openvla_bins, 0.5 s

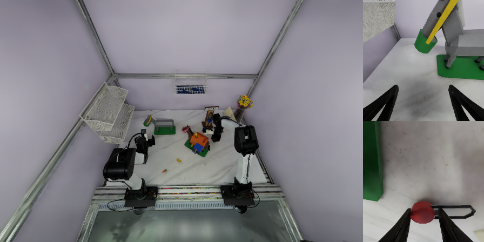R 280 149 1004, -2 63 78, 33 -73 59, 48. L -282 125 943, -16 -46 88, 99 -5 15, 95. Camera 892, 1 -63 -77

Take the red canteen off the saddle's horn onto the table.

128 128 128 128 128 128 30 128 128 128 128 128 128 255
